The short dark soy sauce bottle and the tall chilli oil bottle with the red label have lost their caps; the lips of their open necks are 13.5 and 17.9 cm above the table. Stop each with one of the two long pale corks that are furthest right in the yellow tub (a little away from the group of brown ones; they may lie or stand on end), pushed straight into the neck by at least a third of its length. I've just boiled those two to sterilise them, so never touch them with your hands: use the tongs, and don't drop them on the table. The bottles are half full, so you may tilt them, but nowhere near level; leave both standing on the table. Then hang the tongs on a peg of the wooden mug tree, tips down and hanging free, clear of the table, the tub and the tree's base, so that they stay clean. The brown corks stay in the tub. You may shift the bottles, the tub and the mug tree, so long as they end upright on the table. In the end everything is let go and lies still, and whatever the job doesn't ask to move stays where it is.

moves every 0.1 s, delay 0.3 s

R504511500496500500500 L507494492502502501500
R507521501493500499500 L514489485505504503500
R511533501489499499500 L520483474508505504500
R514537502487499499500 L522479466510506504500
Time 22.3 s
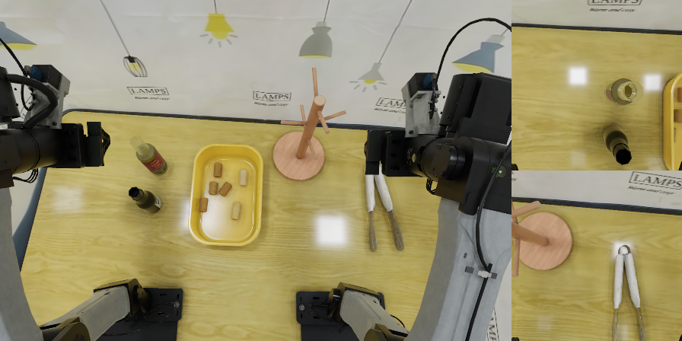C573 R560636305500589545600499502092 L424636308504588547600496498092

R516537503488499498500 L522479464511505504500
R512527503492499498500 L514487474507503503500
R513528502492499498500 L511490472506502502500
R515531502490499497500 L510492469507502502500
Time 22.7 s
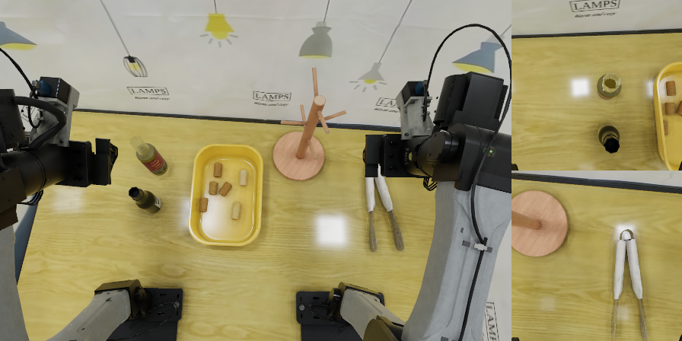C573 R562645304499594534600500502092 L431630301506584554599500490092

R517538501487499497500 L513489462510504502500
R514530501490499497500 L508490470508502501500
R515529501491499497491 L504493469508502500500
R516531501490499497491 L503495466509503500500
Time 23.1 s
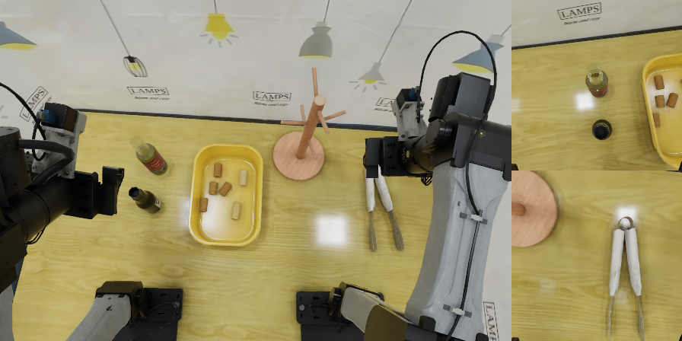C573 R566657305498598521600501504092 L437625289508577563598505482092

R518538500487499498495 L504496460511505500500
R515531500489499498500 L503496469508503500500
R515530500490499497492 L498498468509503499500
R515531501490498497492 L493500468510502498500
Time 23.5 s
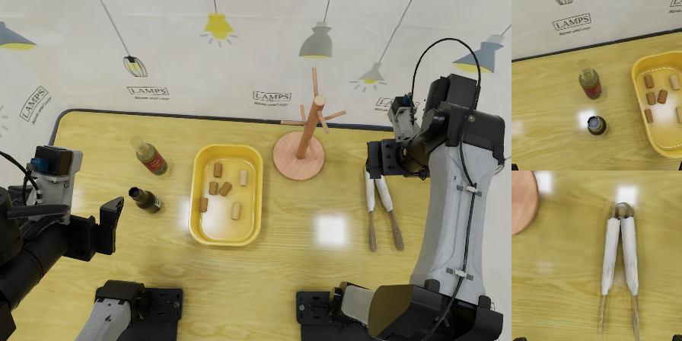C573 R569666306499599512600501505084 L438622279511570570597507478092

R517536500488498497500 L489500462512502497500
R516533498489499497500 L484502460514503494500
R514527498491499497500 L481506462514504493500
R512520498493499498500 L481508467512504494500
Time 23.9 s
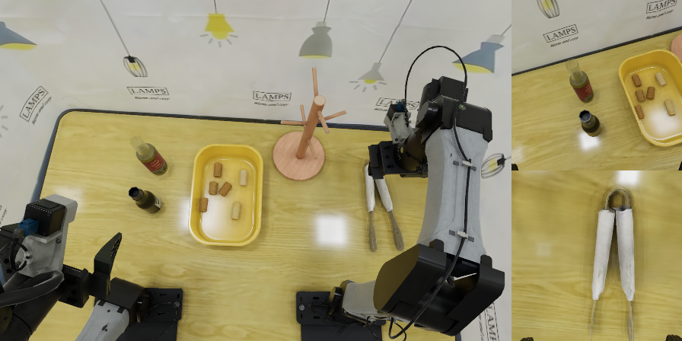C573 R573678306499600498600501506077 L439621265520559578594510468092

R509513499495499498500 L479509473510502493500
R507507499498500498500 L481511480508502493500
R506503500 L482511483507502493500
R505502500 L484509486506501494500
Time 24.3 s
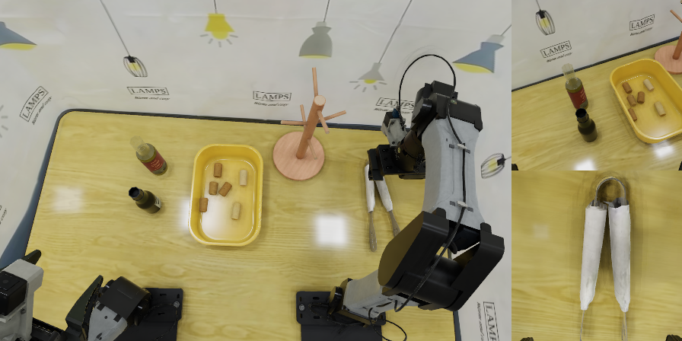C573 R575685306499599489600502507077 L433623253530545584592508462092

R505502499 L486507489505500495500
R505502499 L491505494503499496500
R503502499 L492506495502499496500
R502502499 L492506496502500496500
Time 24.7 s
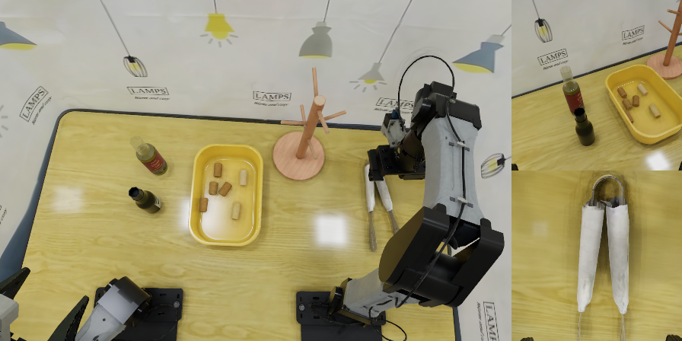C573 R575685306500599489600501507077 L429625249537537585591506459092

L491506495503501496500
L490506494503500496500
L490507494503500496500
L491506495502500496500
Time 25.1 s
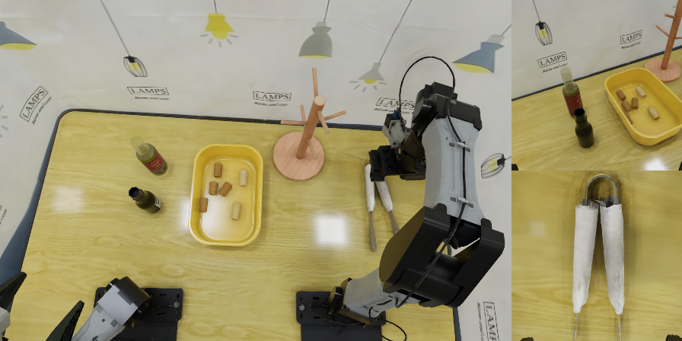C573 R576685306501599489600500507077 L427627247539533586590505457092

L493505497501500497500
L495504499
L497503499
L497503499
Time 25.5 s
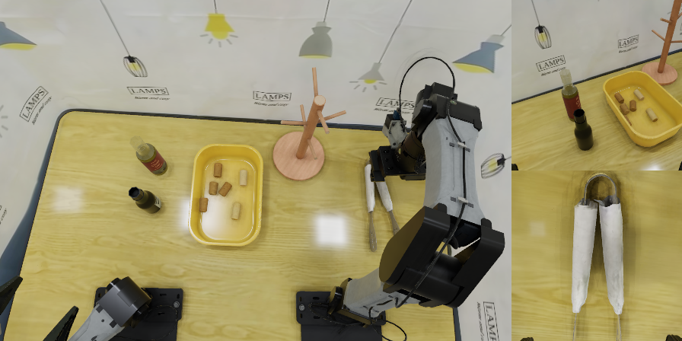C573 R577685306501599489600500507077 L425628246542529586589504455092

L497503498
L497503498
L497501499
hold
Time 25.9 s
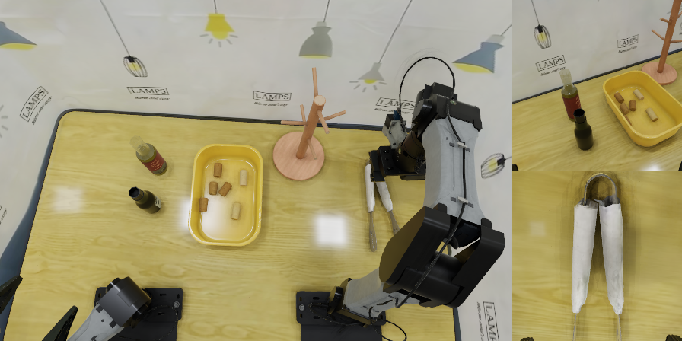C573 R577685306501599489600500507077 L425629246542530586590503456092

hold
hold
hold
hold
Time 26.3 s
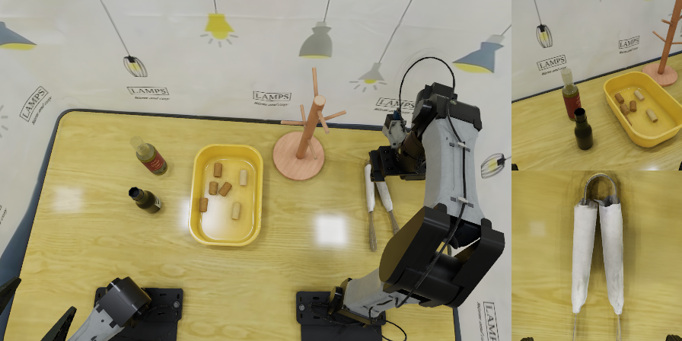C573 R577685306501599489600500507077 L424629246541529586590502456092

R500511497496500500500
R500522495493500500500
R501532492490501499500
R501533492490501499500
R501528493491501498500
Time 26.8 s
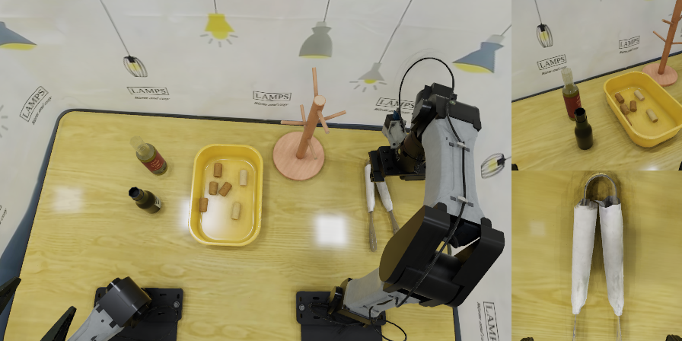C573 R577688305501599487600500507077 L424629246541529586590502456092

R500517496494501498500
R500514497496501498500
R500513499497502498500
R499514498497502499500
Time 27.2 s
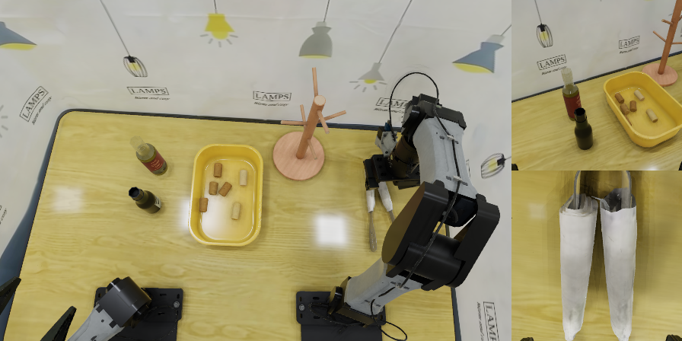C573 R577698303500597478600501507077 L424629246541529586590502456092

R498511498497502499500
R498509498497502499500
R499508500
R499509500
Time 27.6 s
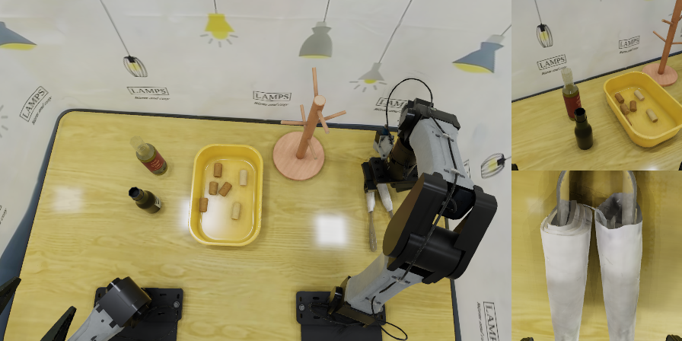C573 R577702302500597474600501507077 L424629246541529586590502456092

R499510499498501499500
R498509499497501499500
R498507499
R498504500
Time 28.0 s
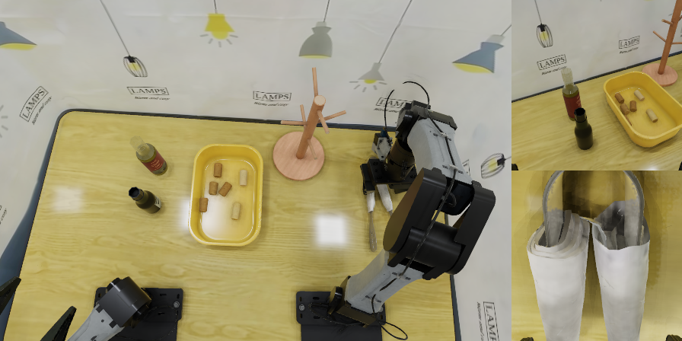C573 R578705302500596474600501506077 L424629246541529586590502456092

hold
hold
hold
hold
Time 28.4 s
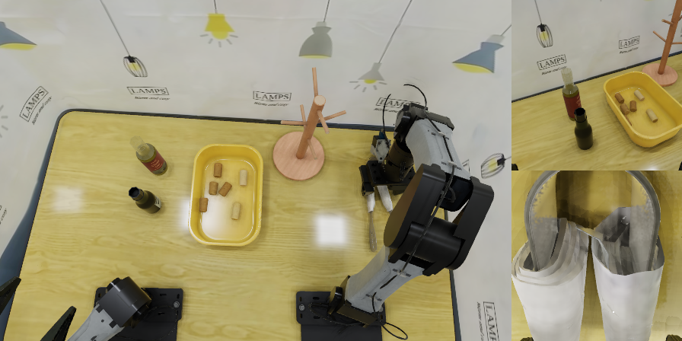C573 R578707302500596472600502506077 L424629246541529586590502456092

hold
hold
hold
hold
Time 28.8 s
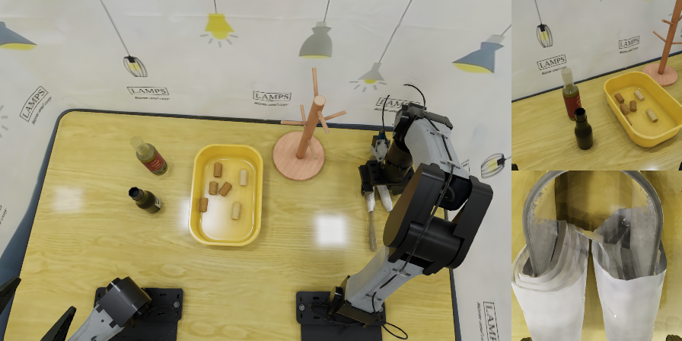C573 R577707302501596471600501505077 L424629246541529586590502456092

hold
R500499501501500500463
R500499500501500500463
R500499500501500500483
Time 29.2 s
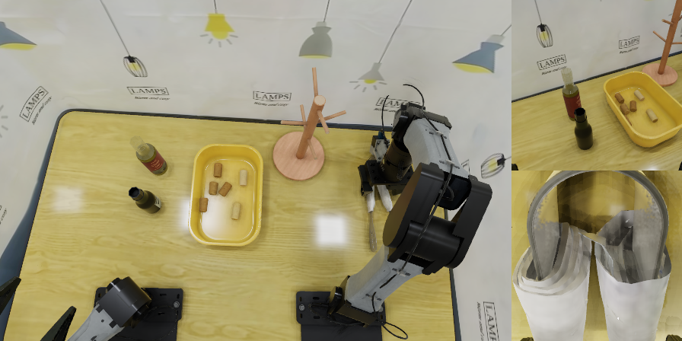C573 R577707302501596471600501505077 L424629246541529586590502456092

hold
hold
hold
R502490506502500499500
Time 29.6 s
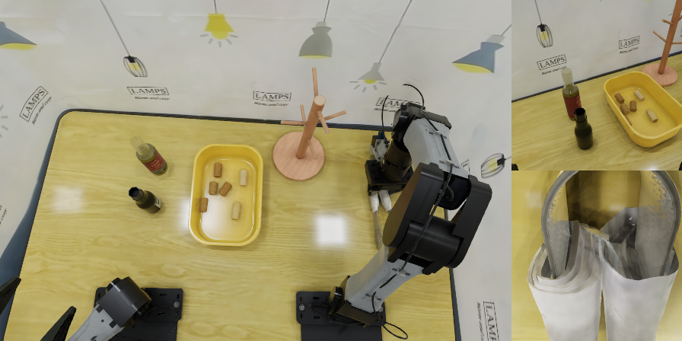C573 R577707302501596471600501505042 L424629246541529586590502456092

R504480513505500499500
R497465510511501499500
R488451504516502499500
R475446493522503500500
R465451484524504501500
R460459478524504504500
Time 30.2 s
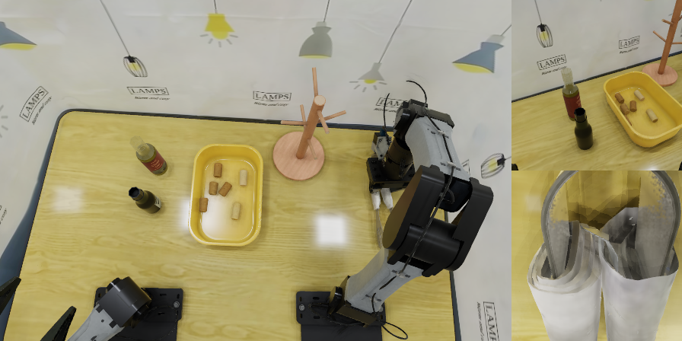C573 R577701304503597477600498505042 L424629246541529586590502456092

R460463478524505505500
R458463476524506505500
R455463477525506505500
R450463479524507505500
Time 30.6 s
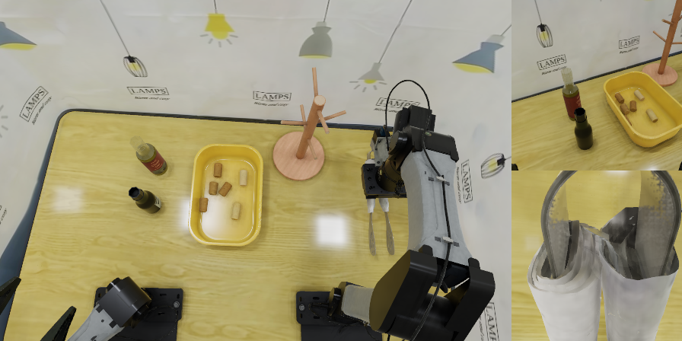C573 R566685296506600503600494502042 L424629246541529586590502456092

R447463480523508505500
R453469484518509504500
R463475487514512503500
R471479492512514501500
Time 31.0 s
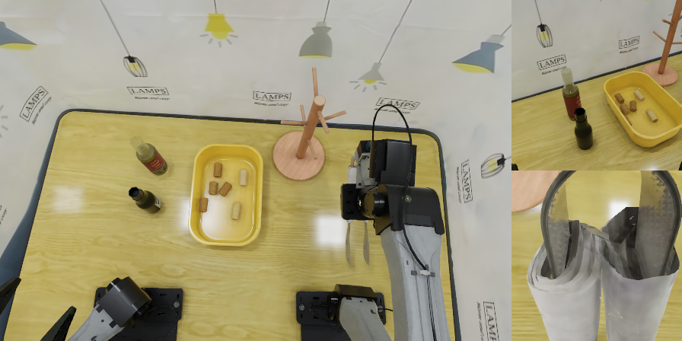C573 R551674290504596529600495502042 L424629246541529586590502456092

R485483497510514500500
R484478503512514501500
R478473507513512501500
R469470509514511501500
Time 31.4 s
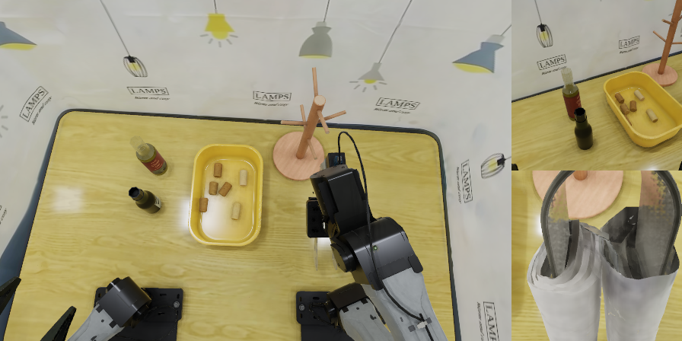C573 R535668285502591541600497502042 L424629246541529586590502456092

R481475510512511501500
R482479517509512501500
R478480522508510501500
R469477526508508502500
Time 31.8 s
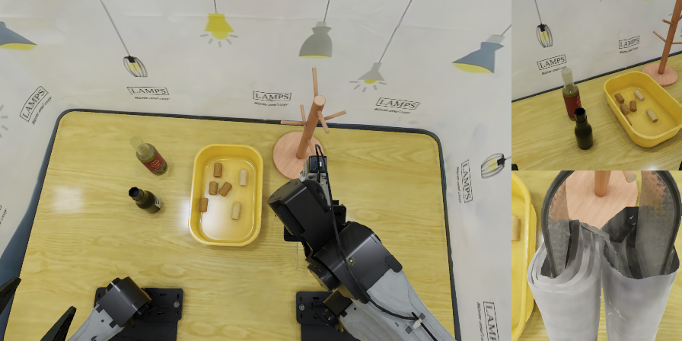C573 R524663285506587549600495497042 L424629246541529586590502456092

R478481520507506502500
R479483524506506502500
R478485530504505502500
R472486536503505502500
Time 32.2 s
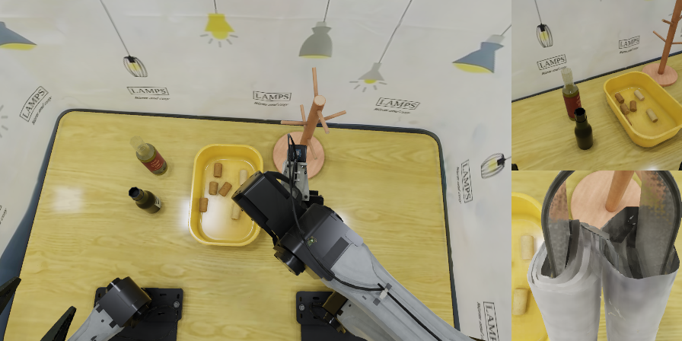C573 R517661290510586551599494491042 L424629246541529586590502456092

R481489527502504501500
R482489528502504502500
R480487533501504503500
R474489538500504503500
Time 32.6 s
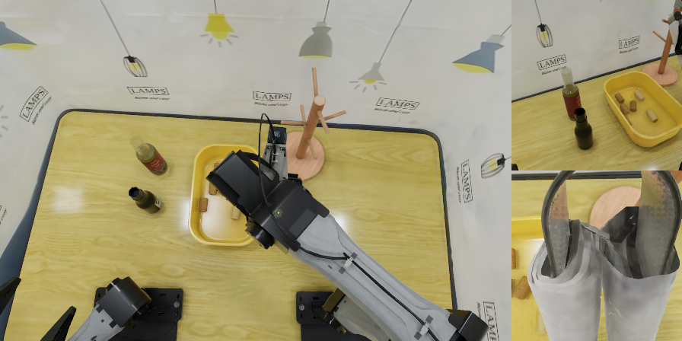C573 R509660298511585551599494488042 L424629246541529586590502456092

R481492528500503503500
R484494524499502502500
R485493523499502503500
R484494524500502503500
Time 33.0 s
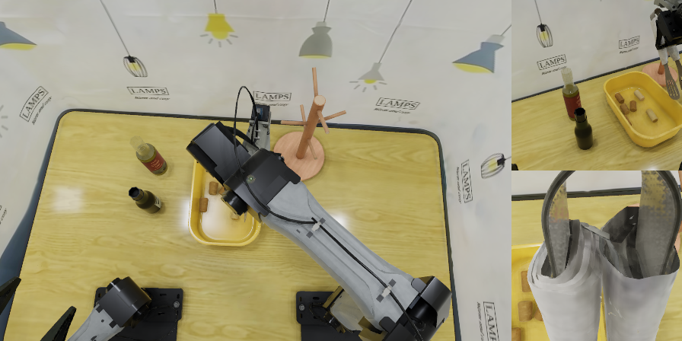C573 R501660309513586549599494485042 L424629246541529586590502456092

R487497520499502502500
R491496516
R496498512
R499499508
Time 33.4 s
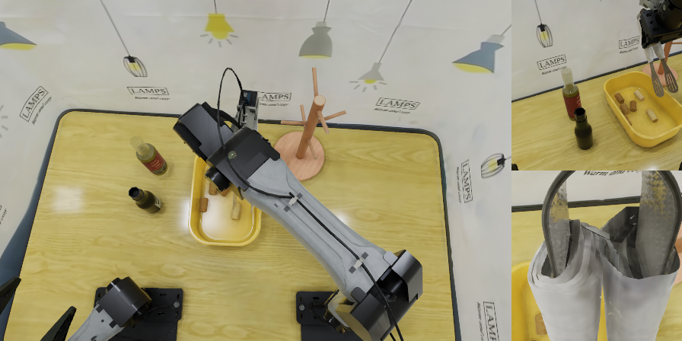C573 R496661315512587547599495484042 L424629246541529586590502456092

R500501507
R501505506
R503508505
R504509504
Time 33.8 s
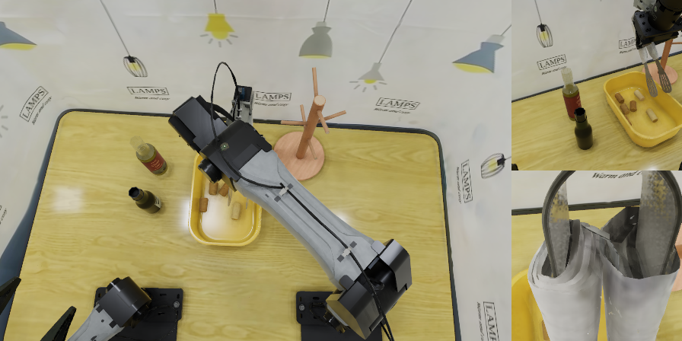C573 R494661317511587548599496484042 L424629246541529586590502456092

R504507504
R504504503
R504502503
R504500503
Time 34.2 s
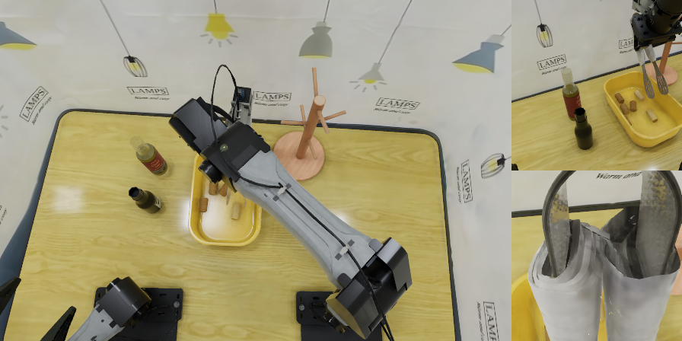C573 R494664317511587548599496484042 L424629246541529586590502456092

R504500503
R504500503
R503500503
R502500502
hold
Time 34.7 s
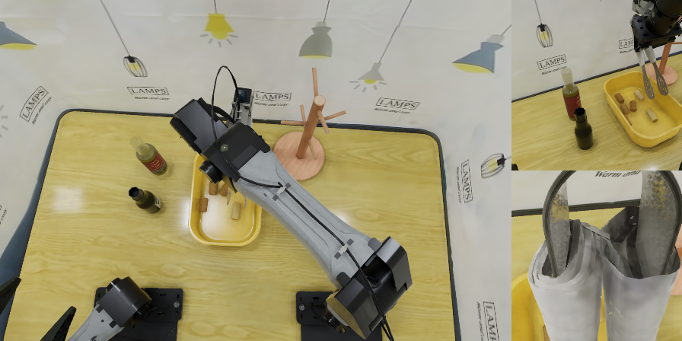C573 R494664318511587548599496483042 L424629246541529586590502456092

hold
hold
hold
R497507503
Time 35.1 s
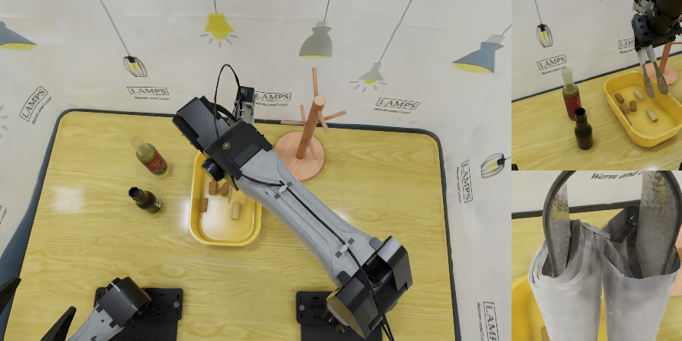C573 R495664318512587547598496483042 L424629246541529586590502456092

R495514505
R497521503
R500524500
R501520499
R501514499
R501512499
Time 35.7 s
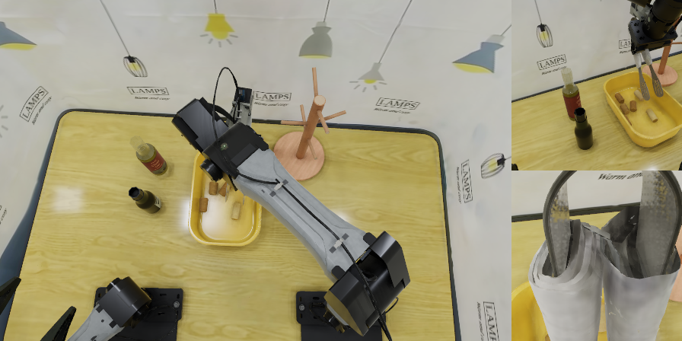C573 R493668319511587548598498483042 L424629246541529586590502456092

R501512499
R501512499
R501511499
R501511499
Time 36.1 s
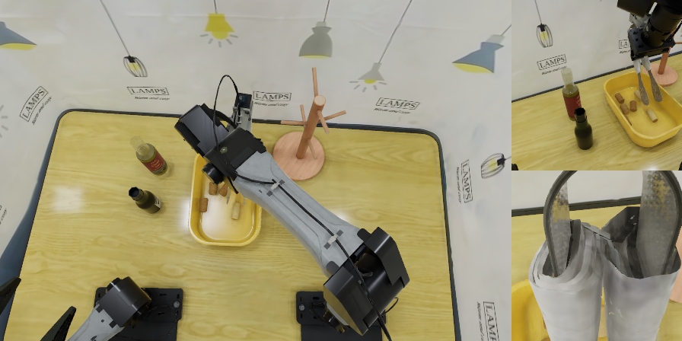C573 R493673319511587548598497483042 L424629246541529586590502456092

R501510499
R501507499
R501504499
R500503499
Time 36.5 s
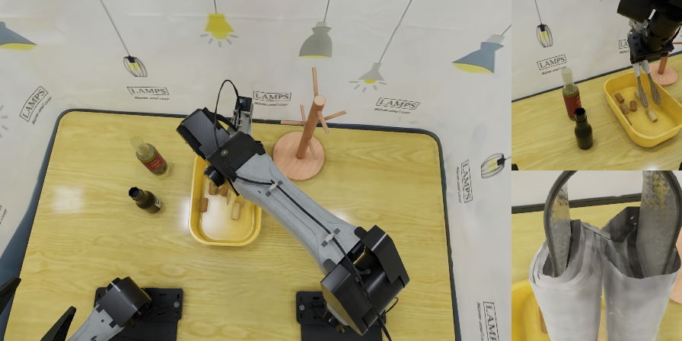C573 R493676319511587548598497483042 L424629246541529586590502456092

R500503499
R500503500
R500502500
hold
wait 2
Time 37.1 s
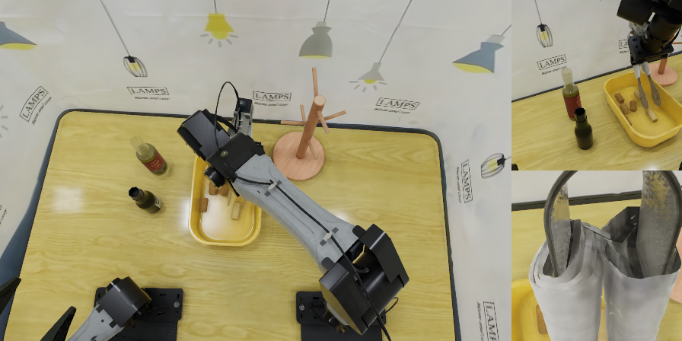C573 R493677319511587548598497483042 L424629246541529586590502456092

hold
R500506500
R500510500
R501512499
R501508499
R501506500
